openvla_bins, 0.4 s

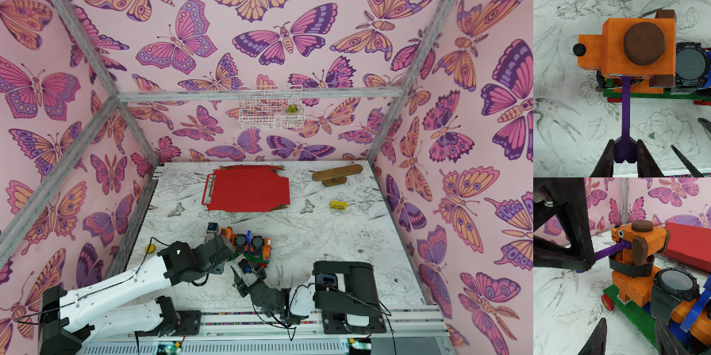R -97 298 780, -63 -45 63, 76 -52 39, 43. L -175 266 758, 3 20 98, 99 9 -5, 21. Camera 906, -1 -63 -77

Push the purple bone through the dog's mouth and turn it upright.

128 128 128 128 128 128 121 127 122 132 128 128 128 0
